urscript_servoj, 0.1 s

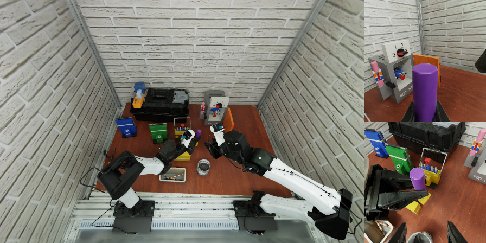R joints 49 61 56 -29 11 13, 248 -72 263, 67 49 -56, 53 -84 -10, 46. L joints -42 92 32 64 11 5, 305 -18 224, 59 -80 6, -80 -60 -8, 20. Camera -117 68 885, 62 0 -78, 0 -100 1
servoj([0.8560, 1.0570, 0.9723, -0.5126, 0.1936, 0.2318]) # right
rq_move(125) # right
servoj([-0.7330, 1.6056, 0.5543, 1.1158, 0.1948, 0.0823]) # left
rq_move(200) # left

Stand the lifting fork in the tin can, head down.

servoj([0.8597, 1.0752, 1.0093, -0.5090, 0.1720, 0.2058]) # right
servoj([-0.7714, 1.5765, 0.5203, 1.0919, 0.1743, 0.1125]) # left
rq_move(255) # left
